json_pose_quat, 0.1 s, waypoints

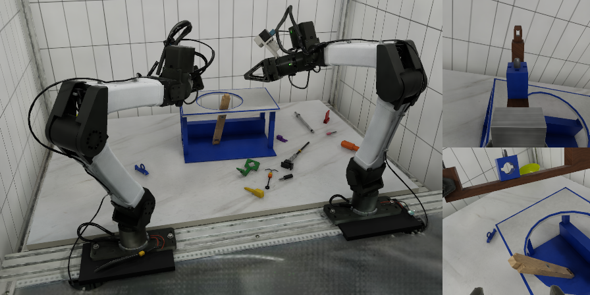R 336 -75 292, 37 87 -33, 85 -46 -26, 45. L 327 122 303, 96 -19 -20, -13 -95 28, 24. Camera -759 259 685, 85 -19 -49, -22 -98 0
{"right": {"position": [0.336, -0.075, 0.292], "rotation": [0.382, -0.737, -0.348, -0.435], "gripper": 0.045}, "left": {"position": [0.327, 0.122, 0.303], "rotation": [0.152, 0.774, 0.036, 0.613], "gripper": 0.024}}

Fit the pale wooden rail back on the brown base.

{"right": {"position": [0.341, -0.066, 0.273], "rotation": [0.348, -0.661, -0.476, -0.463]}, "left": {"position": [0.327, 0.122, 0.302], "rotation": [0.153, 0.774, 0.038, 0.614], "gripper": 0.000}}
